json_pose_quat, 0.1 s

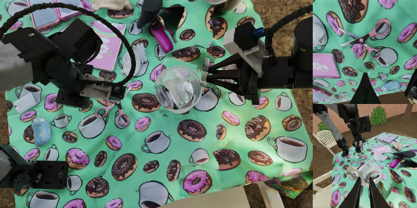R 196 -52 190, 12 94 -32, 95 -19 -23, 19. L 196 247 61, 0 1 -100, -99 16 0, 0. Camera -7 -2 694, 27 11 -96, 3 -99 -11
{"right": {"position": [0.196, -0.052, 0.190], "rotation": [0.436, -0.669, -0.462, -0.387], "gripper": 0.019}, "left": {"position": [0.196, 0.247, 0.061], "rotation": [0.004, -0.647, 0.762, 0.002], "gripper": 0.000}}

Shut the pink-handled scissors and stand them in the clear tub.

{"right": {"position": [0.200, -0.048, 0.216], "rotation": [0.444, -0.639, -0.461, -0.427], "gripper": 0.014}}
